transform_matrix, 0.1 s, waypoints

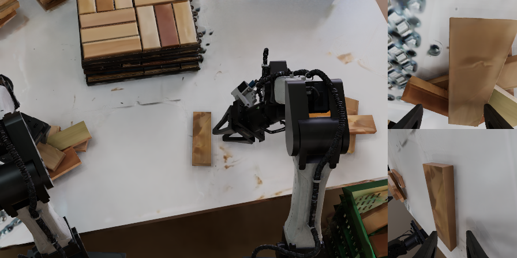R 333 -79 31, -4 74 -67, -5 -67 -74, 34. L 246 350 68, 5 -7 -100, 90 -43 8, 70. Camera -297 -30 1112, 51 1 -86, 3 -100 0
right matrix: 0.998 -0.047 -0.038 0.333 -0.004 -0.672 0.740 -0.079 -0.061 -0.739 -0.671 0.031; gripper: 0.034
left matrix: 0.435 0.899 0.054 0.246 0.900 -0.431 -0.070 0.350 -0.040 0.079 -0.996 0.068; gripper: 0.070

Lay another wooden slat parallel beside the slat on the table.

right matrix: 0.953 -0.228 0.199 0.339 -0.302 -0.736 0.606 -0.145 0.008 -0.638 -0.770 0.091; gripper: 0.070
left matrix: 0.447 0.874 0.188 0.272 0.890 -0.455 0.000 0.361 0.086 0.167 -0.982 0.080
